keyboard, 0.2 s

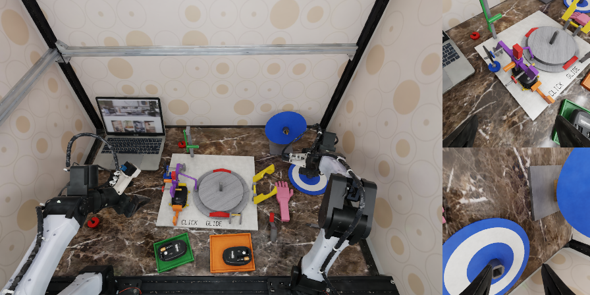R 344 786 582, -1 82 57, 20 -55 81, 56. L -277 689 390, 51 67 54, 73 0 -68, 90. Camera 879, 0 76 65, 100 0 0

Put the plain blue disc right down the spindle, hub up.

R> a11 r10 w10 i10 q2 l2 x1
